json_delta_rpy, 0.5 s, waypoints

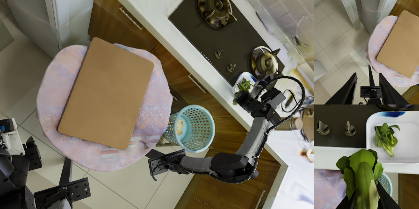R 278 -588 215, 33 -33 -88, -73 -69 -1, 30. L 275 297 312, 45 -1 -89, 0 -100 1, 46. Camera 324 150 969, -2 -38 -92, -17 -91 38

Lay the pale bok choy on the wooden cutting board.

{"right": {"position": {"x": 67.9, "y": 200.4, "z": -14.1}, "rotation": {"roll": -1.0, "pitch": -1.5, "yaw": 32.9}, "grip": 0.27}, "left": {"position": {"x": -0.1, "y": 0.3, "z": -0.1}, "grip": 0.50}}
